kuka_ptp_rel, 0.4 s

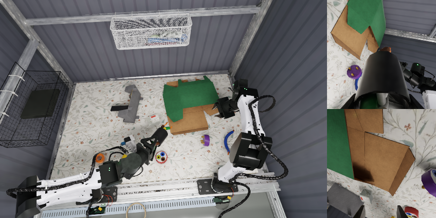R joints -16 96 86 -72 -24 57, 341 -333 165, 24 36 -90, -91 -25 -34, 36. L joints -74 62 38 4 -32 -107, 180 -7 221, 72 -62 -30, 29 -12 95, 57. Camera -87 -37 962, 51 -2 -86, -7 -100 -1

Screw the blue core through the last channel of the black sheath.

R: PTP_REL {A1 -6.02, A2 -0.44, A3 -7.27, A4 5.31, A5 5.13, A6 -8.91}
L: PTP_REL {A1 -2.86, A2 -0.92, A3 -0.10, A4 -1.72, A5 -3.23, A6 -1.66}
L: GRIP(16.4)
